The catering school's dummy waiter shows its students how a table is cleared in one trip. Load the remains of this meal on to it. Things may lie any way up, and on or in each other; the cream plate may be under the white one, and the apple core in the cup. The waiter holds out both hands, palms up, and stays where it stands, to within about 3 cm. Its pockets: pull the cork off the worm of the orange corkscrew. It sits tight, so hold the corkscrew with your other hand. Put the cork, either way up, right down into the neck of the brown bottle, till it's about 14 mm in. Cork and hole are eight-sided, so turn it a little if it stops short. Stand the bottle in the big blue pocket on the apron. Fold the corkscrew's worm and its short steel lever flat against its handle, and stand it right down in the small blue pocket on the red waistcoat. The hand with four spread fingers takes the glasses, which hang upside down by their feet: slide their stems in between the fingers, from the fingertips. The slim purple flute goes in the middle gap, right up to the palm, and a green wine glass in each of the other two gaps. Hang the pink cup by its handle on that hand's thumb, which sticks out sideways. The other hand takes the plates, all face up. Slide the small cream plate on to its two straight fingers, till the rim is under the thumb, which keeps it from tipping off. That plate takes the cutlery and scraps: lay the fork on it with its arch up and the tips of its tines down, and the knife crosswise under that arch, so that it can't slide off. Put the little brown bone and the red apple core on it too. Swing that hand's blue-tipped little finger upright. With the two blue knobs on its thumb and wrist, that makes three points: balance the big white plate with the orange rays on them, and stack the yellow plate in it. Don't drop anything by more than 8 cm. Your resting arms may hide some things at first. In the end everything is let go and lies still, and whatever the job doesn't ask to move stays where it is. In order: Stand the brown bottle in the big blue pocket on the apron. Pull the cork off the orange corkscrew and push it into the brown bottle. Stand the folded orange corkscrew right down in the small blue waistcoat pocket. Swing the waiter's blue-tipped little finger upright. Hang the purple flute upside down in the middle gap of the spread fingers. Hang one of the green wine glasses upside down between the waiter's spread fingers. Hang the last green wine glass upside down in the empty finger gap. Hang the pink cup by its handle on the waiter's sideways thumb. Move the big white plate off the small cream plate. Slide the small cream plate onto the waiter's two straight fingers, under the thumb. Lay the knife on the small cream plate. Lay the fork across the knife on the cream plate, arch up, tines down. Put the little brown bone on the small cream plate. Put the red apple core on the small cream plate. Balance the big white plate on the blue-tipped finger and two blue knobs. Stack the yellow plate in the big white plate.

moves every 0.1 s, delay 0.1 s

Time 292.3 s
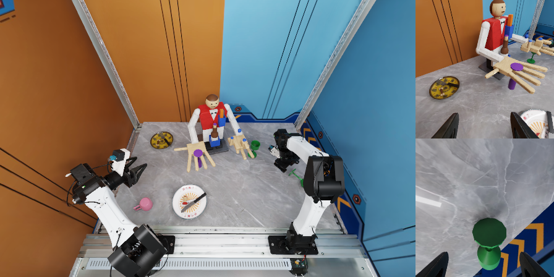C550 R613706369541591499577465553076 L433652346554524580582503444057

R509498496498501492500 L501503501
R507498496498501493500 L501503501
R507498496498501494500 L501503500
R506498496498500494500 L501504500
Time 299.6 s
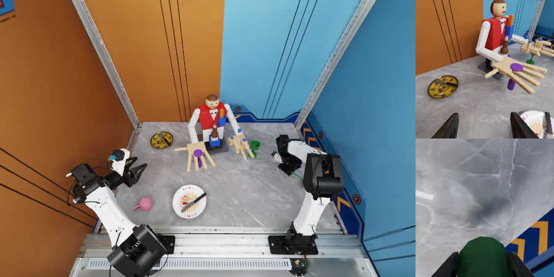C550 R619710366547588497575462555054 L433653346555524580583500444057

R446454488517494517490
R447468485514494517490
R455478487511496516490
R456481487511496516490
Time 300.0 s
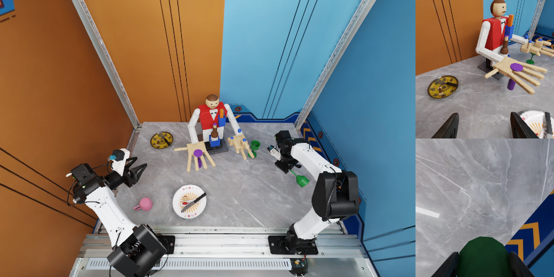C550 R605697363535592516575463554054 L433653346555524580583500444057

R455478489513497517490
R456477491513497516490
R454477492514496517490
R453478493515496518490
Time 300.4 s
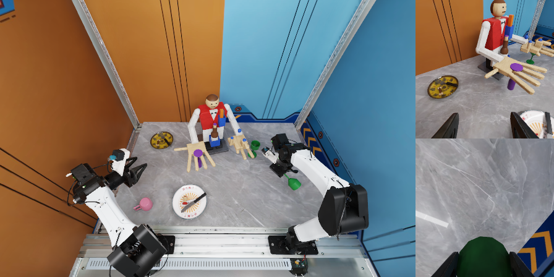C550 R593693359522594525576467556054 L433653346555524580583500444057

R456480493514497517490
R455479493514496518490
R453478493514496520490
R456480494513496519490
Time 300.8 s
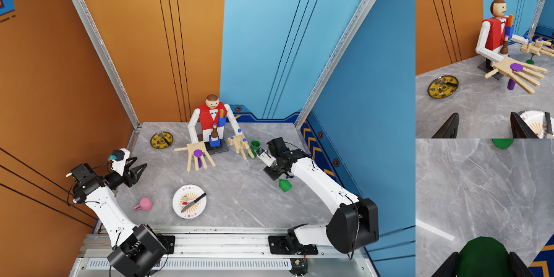C550 R581690355509593535577472557054 L433653346555524580583500444057

R454479493513496520490
R452478494514496521490
R457479495512496520490
R455477495513496521490
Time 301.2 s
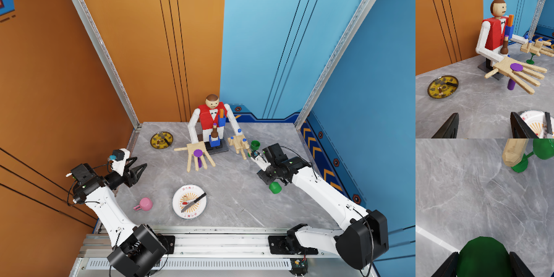C550 R569688351494590543577477559054 L433653346555524580583500444057

R452476496513495523490
R456478496512495521490
R454476496512494522490
R452473497513494524490
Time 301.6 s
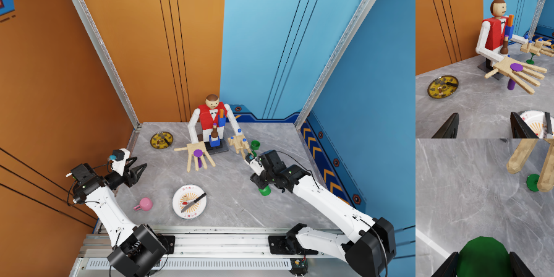C550 R558686347479585548576483562054 L433653346555524580583500444057

R456474498512495522490
R453471499512494523490
R450469500512493525490
R456470500512494523490
